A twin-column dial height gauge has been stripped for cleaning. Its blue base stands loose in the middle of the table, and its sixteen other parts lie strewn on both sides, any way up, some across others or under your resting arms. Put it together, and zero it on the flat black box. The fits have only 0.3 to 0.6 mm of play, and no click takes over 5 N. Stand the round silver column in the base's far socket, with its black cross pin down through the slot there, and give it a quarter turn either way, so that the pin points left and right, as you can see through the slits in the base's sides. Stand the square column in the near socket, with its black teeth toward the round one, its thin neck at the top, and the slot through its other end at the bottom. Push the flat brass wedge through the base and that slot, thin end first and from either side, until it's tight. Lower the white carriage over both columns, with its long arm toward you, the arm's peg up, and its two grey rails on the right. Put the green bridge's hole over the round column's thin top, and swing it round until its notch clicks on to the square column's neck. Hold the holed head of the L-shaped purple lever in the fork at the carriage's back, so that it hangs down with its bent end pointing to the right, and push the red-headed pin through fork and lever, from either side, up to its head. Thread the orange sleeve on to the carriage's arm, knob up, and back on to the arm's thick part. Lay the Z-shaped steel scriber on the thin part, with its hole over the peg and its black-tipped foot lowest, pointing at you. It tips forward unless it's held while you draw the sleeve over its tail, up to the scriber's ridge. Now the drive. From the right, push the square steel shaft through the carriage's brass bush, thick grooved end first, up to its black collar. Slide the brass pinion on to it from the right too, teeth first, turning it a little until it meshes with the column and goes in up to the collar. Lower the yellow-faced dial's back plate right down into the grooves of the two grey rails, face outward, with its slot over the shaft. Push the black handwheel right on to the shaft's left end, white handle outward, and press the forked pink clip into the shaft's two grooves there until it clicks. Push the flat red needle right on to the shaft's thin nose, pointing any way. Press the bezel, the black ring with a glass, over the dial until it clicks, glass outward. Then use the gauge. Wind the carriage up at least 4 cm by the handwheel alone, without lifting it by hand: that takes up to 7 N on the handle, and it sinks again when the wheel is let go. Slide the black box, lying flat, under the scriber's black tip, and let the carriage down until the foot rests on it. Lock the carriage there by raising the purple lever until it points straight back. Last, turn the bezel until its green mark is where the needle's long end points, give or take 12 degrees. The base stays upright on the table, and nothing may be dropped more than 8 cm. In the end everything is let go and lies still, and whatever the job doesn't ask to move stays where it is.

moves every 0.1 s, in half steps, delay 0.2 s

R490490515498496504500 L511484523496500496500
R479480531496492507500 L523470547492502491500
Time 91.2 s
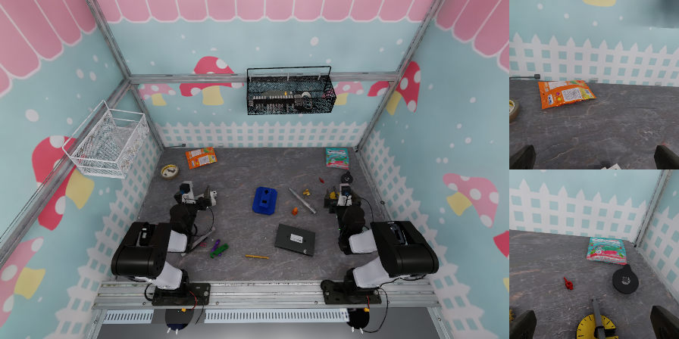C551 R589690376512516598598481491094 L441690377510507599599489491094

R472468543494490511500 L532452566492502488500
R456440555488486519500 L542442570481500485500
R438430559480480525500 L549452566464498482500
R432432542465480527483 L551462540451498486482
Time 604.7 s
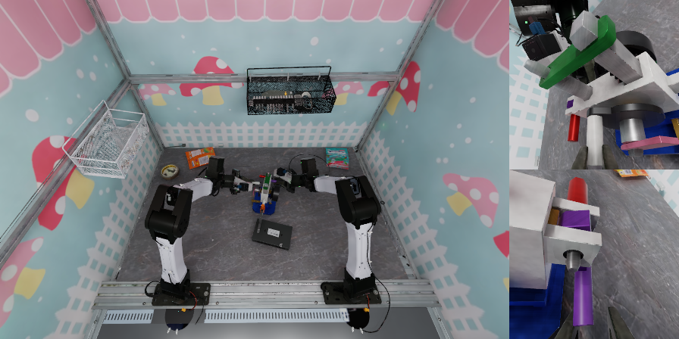C551 R523711397421552532518469593024 L501696386590539520487568428011

R499426525558500495500
R499422525558500495500
R498420524558500495500
R496416525558498495500
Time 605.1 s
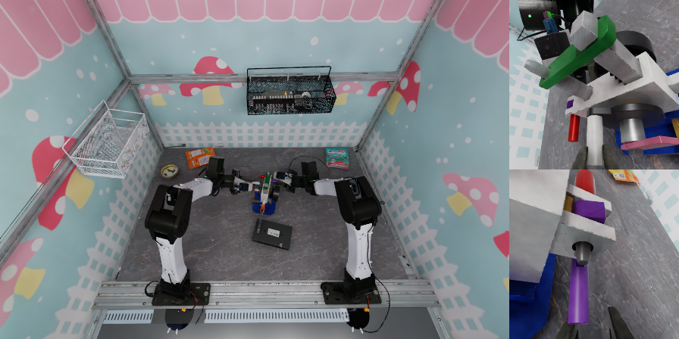C551 R524711399423548541516452586024 L501696386590539520487568428011

R495414521555498494500
R494410520555498494500
R494410517550498497500
R493408515544498500500
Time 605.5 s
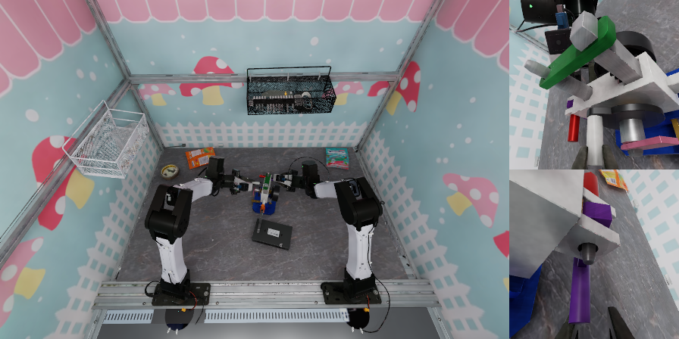C551 R524710400425544549513438577024 L501696386590539520487568428011

R491406514535498502500
R490404512531496504500
R488408511527496505500
R488410511527496505500
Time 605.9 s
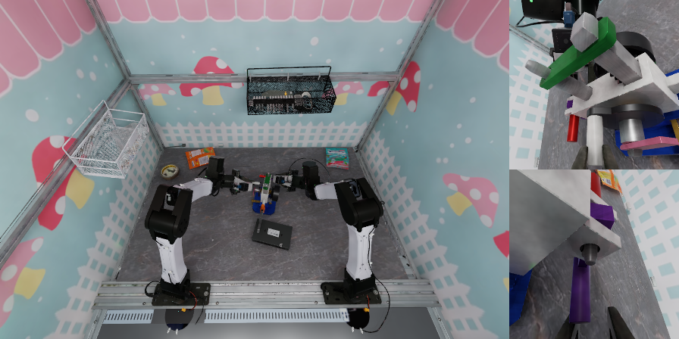C551 R525709401426543552512432572024 L501695386590538519487568428011

R487410510525496506500
R487410510525496506500
R488412508525496506500
R488412508525496506500
R487418507522496506500
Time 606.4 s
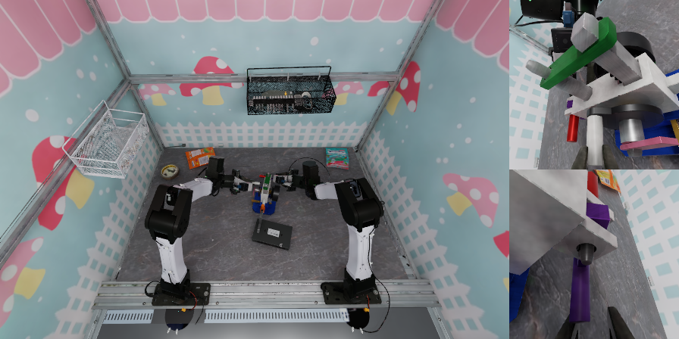C551 R525708401427542553512431571024 L501695386590538519487568428011

R487428507520494506500
R486434505518494508500 L500504503
R486448502515492507500
R486482500504494504500
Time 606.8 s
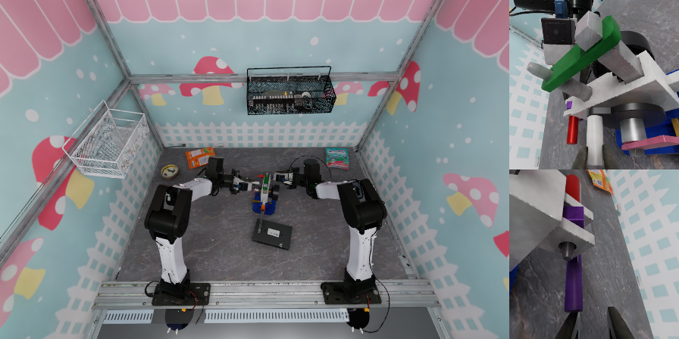C551 R525700402427537557512425566024 L501695386590538519487568427011

R507542502489502497500
R520576503476508492500
R520578503476508492500
R517572500479508492500
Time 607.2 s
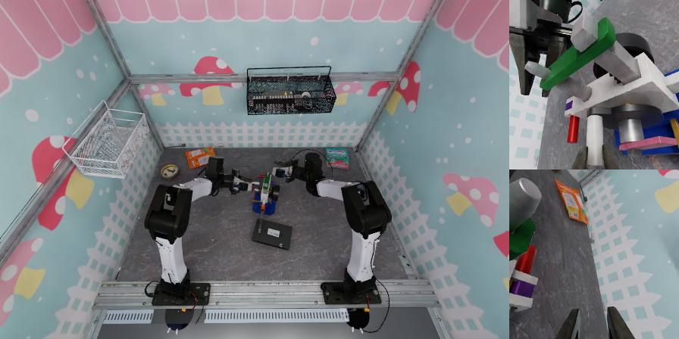C551 R521688402421526555513419557024 L501695386590538519487568427011

R514554500483506494500
R513530502490506495500
R510512502496504498500
R507504502
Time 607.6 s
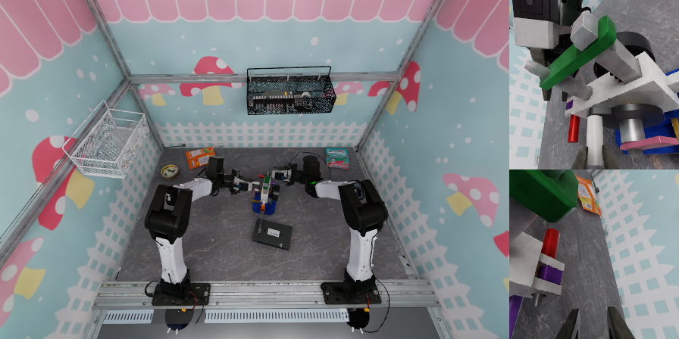C551 R522697402423534554511424564024 L501696387590539520487568428011

hold
hold
hold
hold
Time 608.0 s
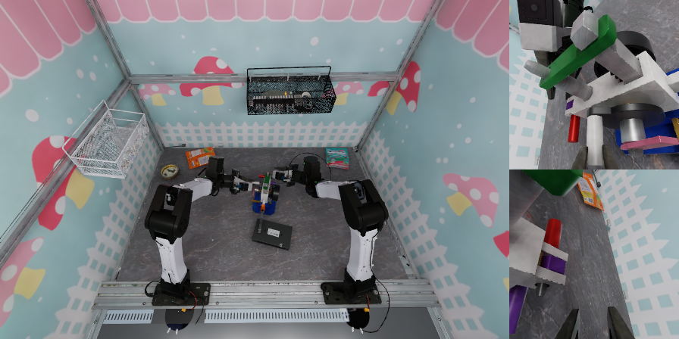C551 R523697402424535555512424564024 L501696387590539520487568428011

R504506496
R510514490500502500500
R530496482499502501500
R547470477497502503500
R543438493487502510500
R525408506478498515500
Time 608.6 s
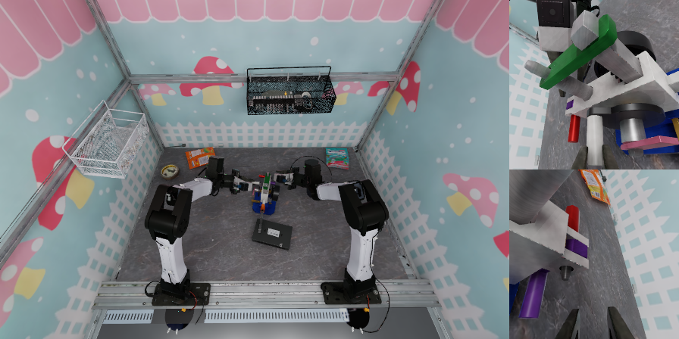C551 R527703399426539554512428568024 L501696387590539520487568428011

R503414506468494519500
R490436498460492519500
R489470480453490517500
R488492470449490516500
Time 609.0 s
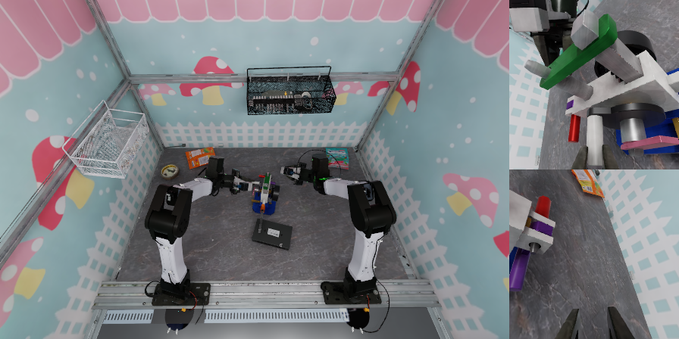C551 R531694402424541551518438576024 L501696387590539520487568428011

R488504467447490514500
R487514466447490514500
R485526464449490513500
R487532463450492511500
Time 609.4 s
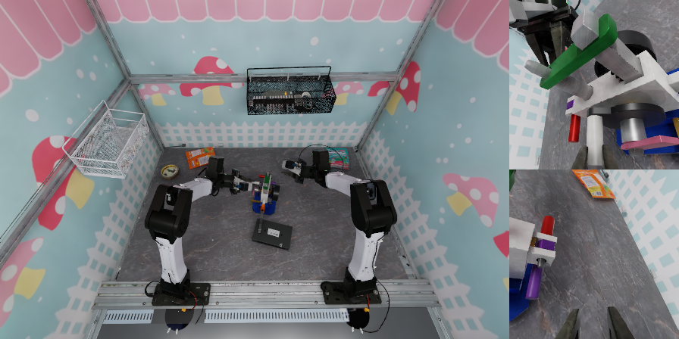C551 R531694400421547539520459589024 L501696387590539520487568428011

R485528464453492511500
R487516469460492510500
R487508474469492510500
R486502477474492511500
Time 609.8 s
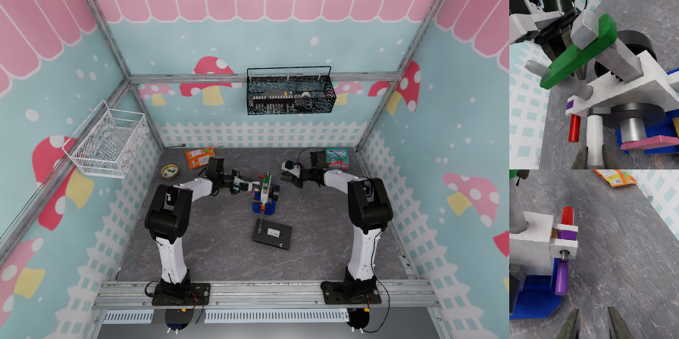C551 R530700396419553527520481596024 L501696387590539520487568428011

R485500478479492509500
R485498481481492509500
R485496481481492509500
R484494483483492511500
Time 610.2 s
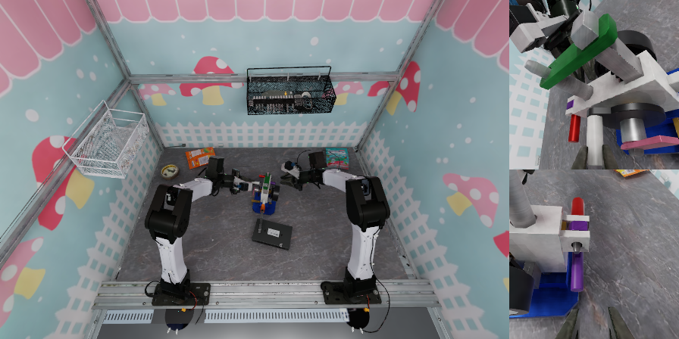C551 R530703393418554520519493598024 L501696387590539520487568428011

R483492485487494510500
R485488490491494508500
R487484493496494507500
R489484494498494507500
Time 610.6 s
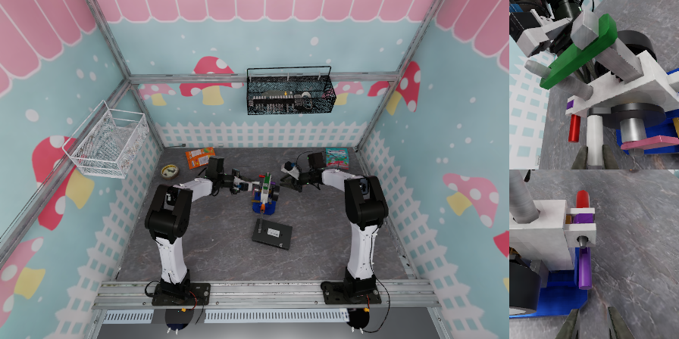C551 R529704392418554516520500598024 L501696387590539520487568428011

R487484495498494507500
R487482495498492507500
R489484497500494506500
R494490497
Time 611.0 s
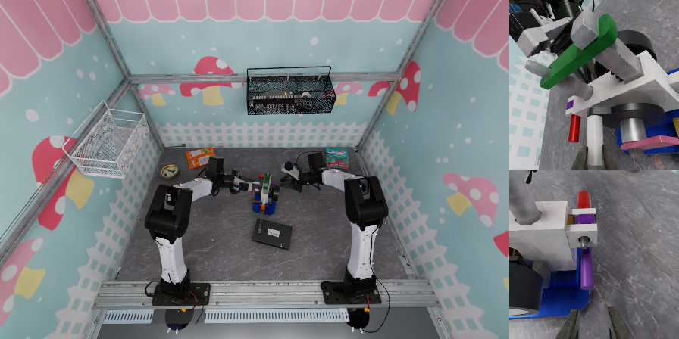C551 R529703392417553515519501598024 L501696387590539520487568428011

R496498496
hold
hold
hold
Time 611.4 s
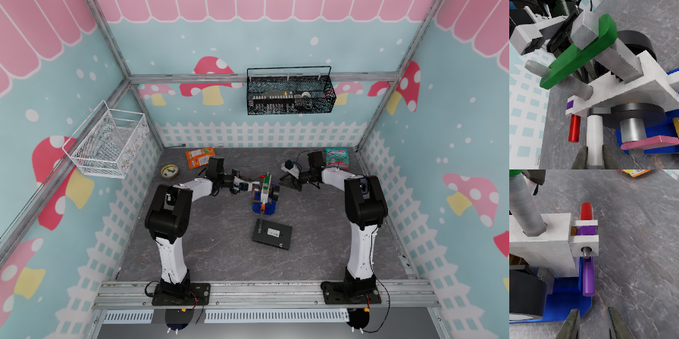C551 R528702392415552514517502598024 L501696387590539520487568428011

hold
R494504500
R489506503
R486508502
R482512504
R480512505
R481510509
R487508510
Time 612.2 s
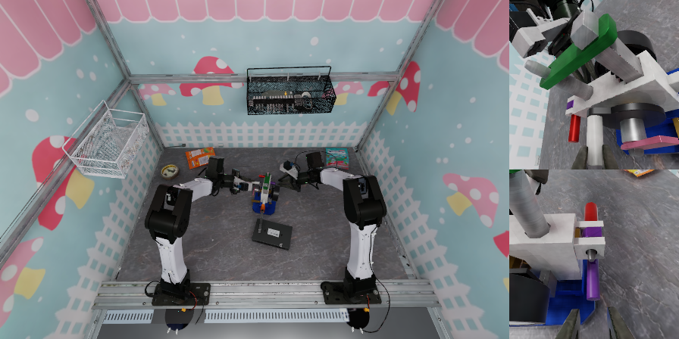C551 R526703391415551512516503599024 L501696387590539520487568428011

R493506510
R498504510
R498502510
R498504510
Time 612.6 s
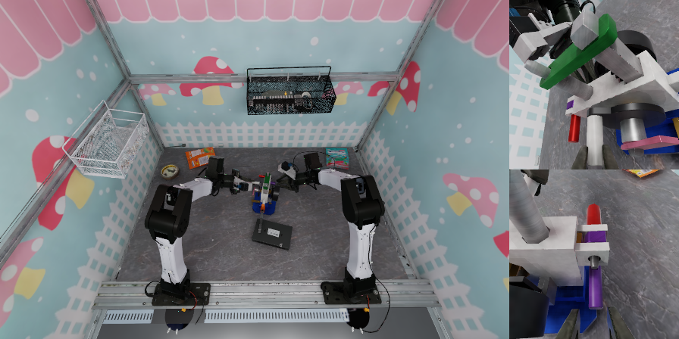C551 R525704391415551512515503599024 L501696387590539520487568428011

R500504508
R500504506
hold
hold
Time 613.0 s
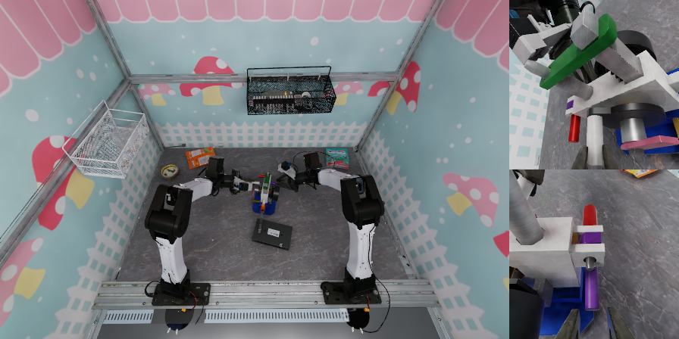C551 R525704392415551513517502599024 L501696387590539520487568428011

hold
hold
R494502500
R487506501
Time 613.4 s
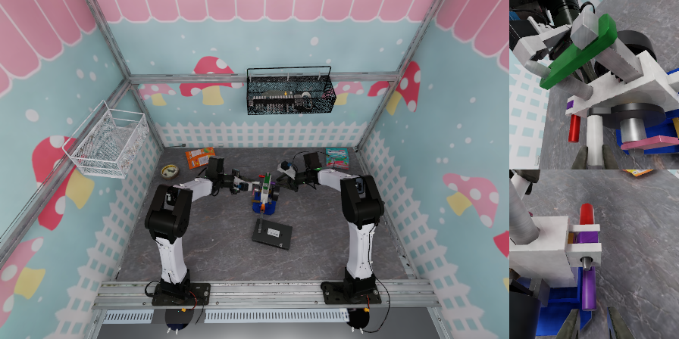C551 R525704392416552514517501598024 L501696387590539520487568428011

R484506501
R483508502
R486506505
R487506507
R493502507
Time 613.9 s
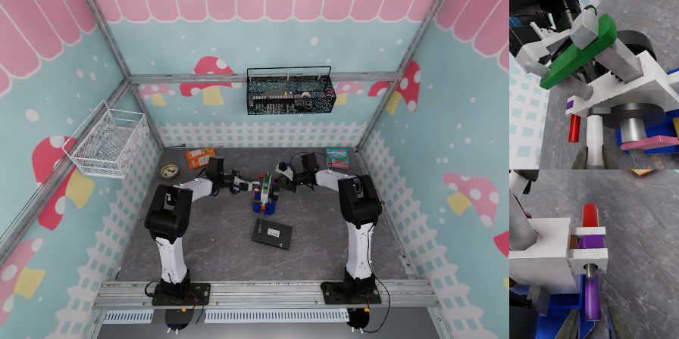C551 R522706392416552513517502599024 L501696387590539520487568428011

R496498507
R498494507
R500494506
R498494504
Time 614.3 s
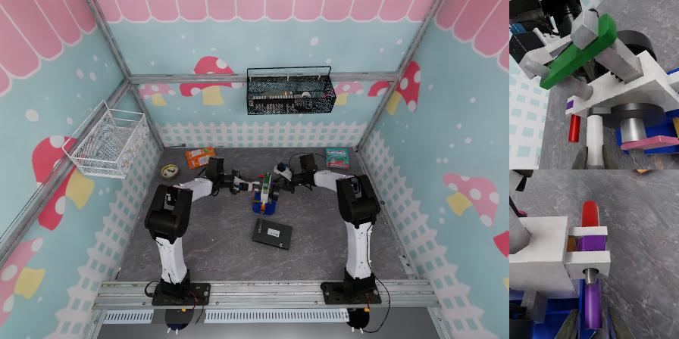C551 R521707392416552513517502599024 L501696387590539520487568428011

R498494504
R498494504
R500496503
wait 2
R503498509511500497500
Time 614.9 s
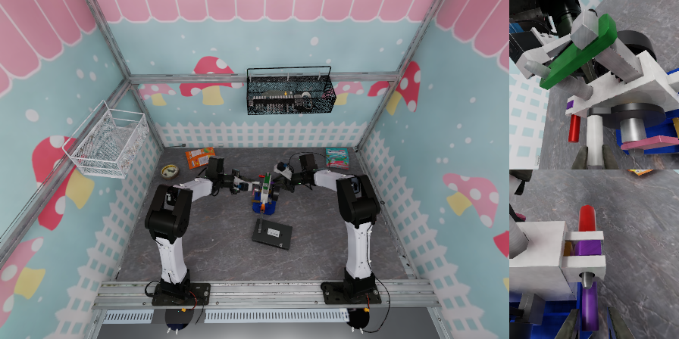C551 R521706393416552514517502599024 L501696387590539520487568428011

R504498518523500495500
R505496523533500494500
R506496521540500493500
R507496519541500491500
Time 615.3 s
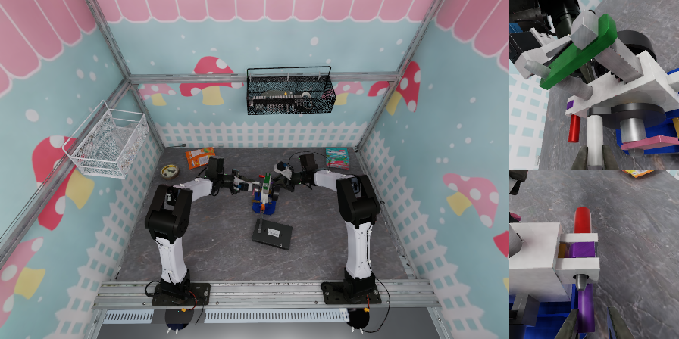C551 R521706395416552518518495598024 L501696387590539520487568428011

R507492516541500491500
R505478517545498493500
R505472517547498491500
R505464517548500493500
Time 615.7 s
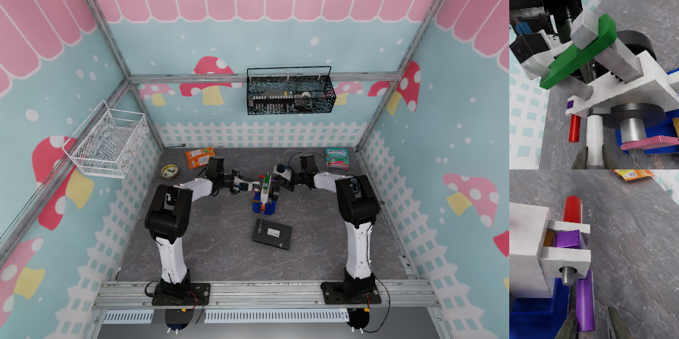C551 R522708397418551526517478596024 L501696387590539520487568428011

R505456517550500491500
R505450517551500493500
R504444518554500493500
R504442516554500493500
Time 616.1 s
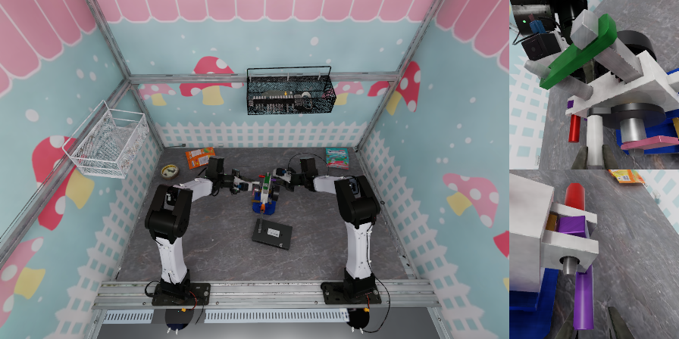C551 R522709399420550535516462591024 L501696387590539520487568428011

R502440514554500493500
R504438513554500493500
R504436513554500493500
R504434510550500494500
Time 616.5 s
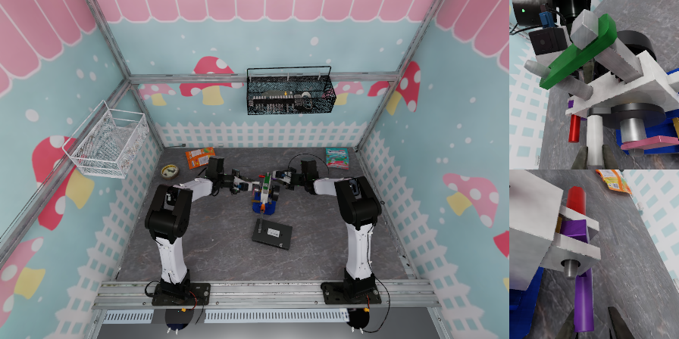C551 R522708401422545544513444582024 L501696387590539520487568428011

R503432509545500496500
R504428507538502497500
R504426507533502499500
R504422507528502501500
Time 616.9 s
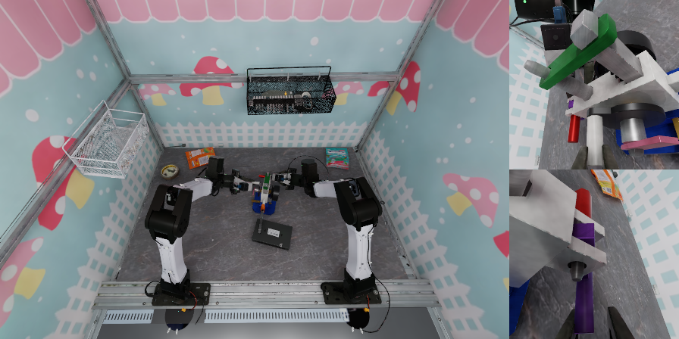C551 R522707401423541549510433573024 L501696387590539520487568428011

R503420506527500502500
R501420507525500504500
R501422507524500505500
R501422507523500503500
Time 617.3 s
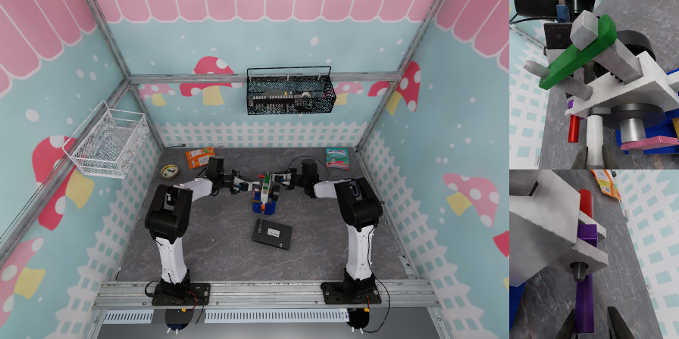C551 R523706401424541550510431572024 L501696387590538520487568428011

R501422507523500503500
R501422507523500503500
R501422507524500505500
R501426507521500505500
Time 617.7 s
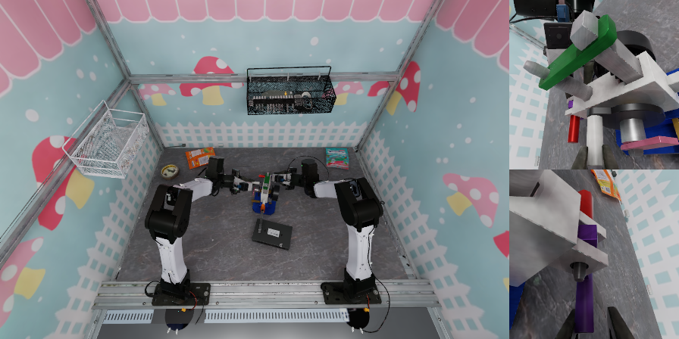C551 R523706401424542550509431572024 L501696387590538520487568428011

R500432508520500506500
R498446510517500506500
R498468507513500505500
R500490506506500503500
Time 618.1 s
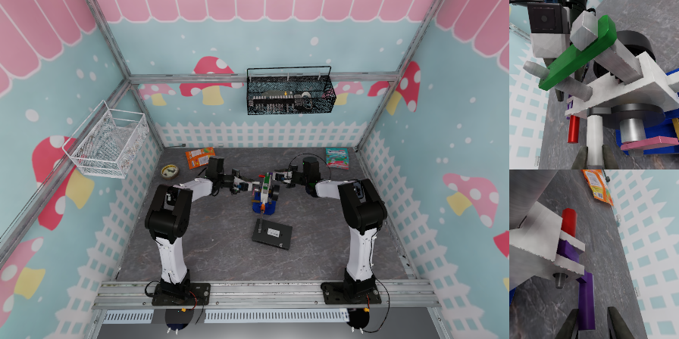C551 R523698401424537553510426567024 L501696387590538520487568428011

R501506504
R500506503
R500506503
R499506501
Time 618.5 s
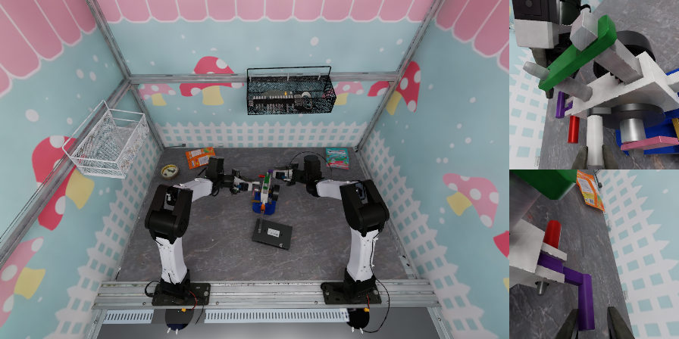C551 R523696402423535554510425565024 L501696387590538520487568428011

R500506503
R499506501
R499504501
R499504501
R499504501
R500504503
R499504501
R500504503
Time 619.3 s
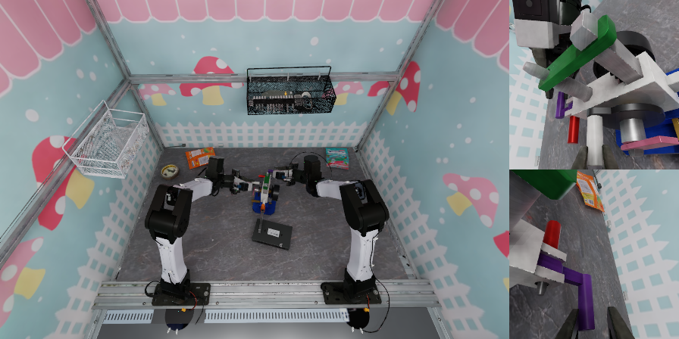C551 R523696402423535554511424565024 L501696387590538520487568428011

R501504501
R501504501
R502514496 L500500500500500500522
R503524492 L500500500500500500522
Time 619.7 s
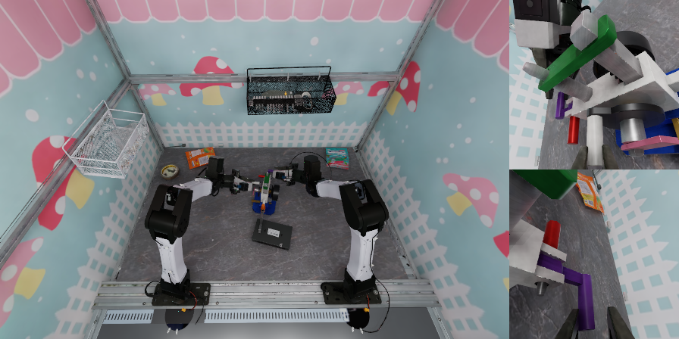C551 R522697402423534553511424564024 L501696387590538520487568428011

R529516478 L479492495500500500518
R553506463 L458486490
R551508463494502497500 L462486486
R562500449492500497500 L451472486500500503505
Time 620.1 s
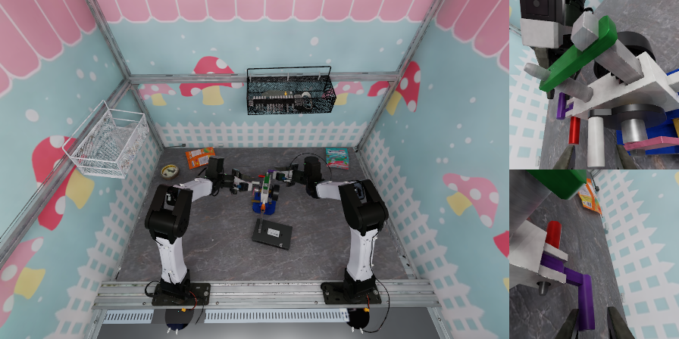C551 R523697401422532554512422562024 L501696387590538520487568428032

R563504435492496497500 L449458484501502501505
R563524418485492495500 L447452482
R545542402487486498533 L440436483501504501540
R523552390494478503533 L438424481504504502540
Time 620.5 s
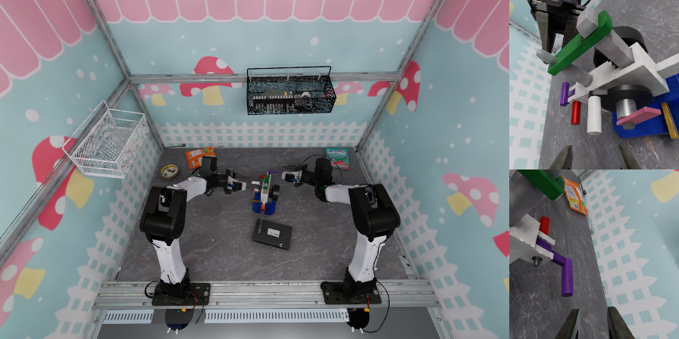C551 R534689396422524558515417554024 L493693386590539520488567427036

R504558394494478503519 L448428480503504500524
R490554402497476506533 L451430472501504499518
R483544415500478506533 L456436468499506499517
R480544420500478506519 L458440468499504499509
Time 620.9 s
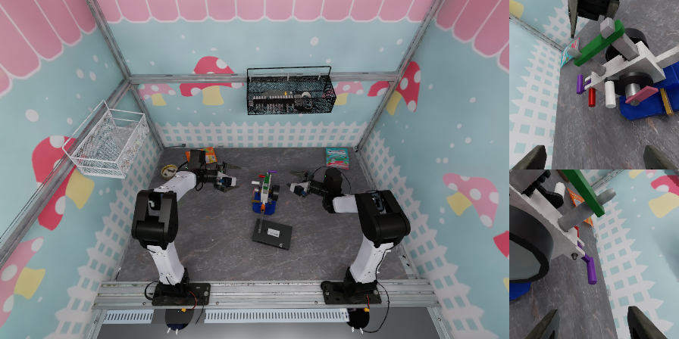C551 R536692383416518552513415550071 L484684385590539522488568428085

R483550433491484503500 L467446471
R479564448483486500500 L482462473
R476574460476490498500 L494472479
R477582467472492496500 L496478484
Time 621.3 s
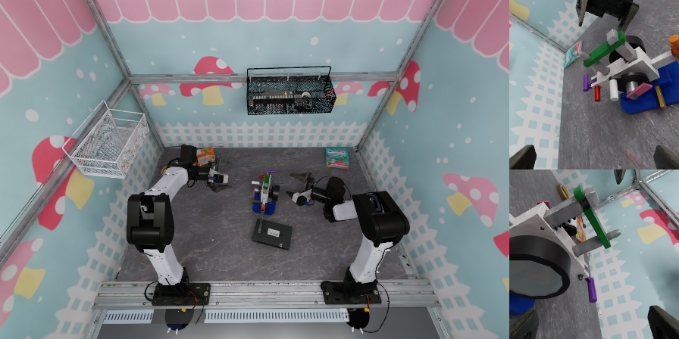C551 R535689376412507546513409538090 L478678383590539521488568428093

R481586468469496496500 L496478490
R484584471468496495500 L497478491
R487582474468498495500 L496476493
R488582476468498495500 L496478493
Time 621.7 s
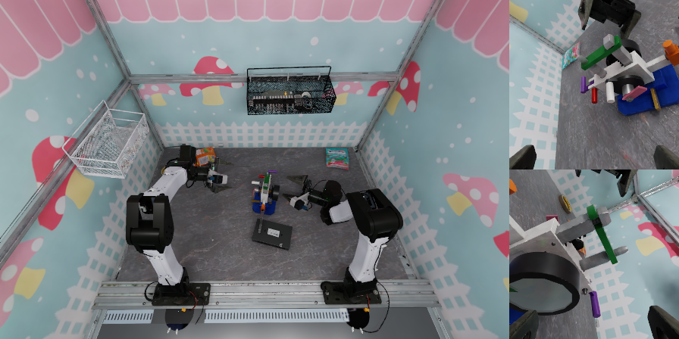C551 R532691374410504543513407536090 L479678382590539520487567427093

R488584476466498493500 L496484496
R491582479465500492500 L497494497
R496578482465502492500
R500576483462502492500
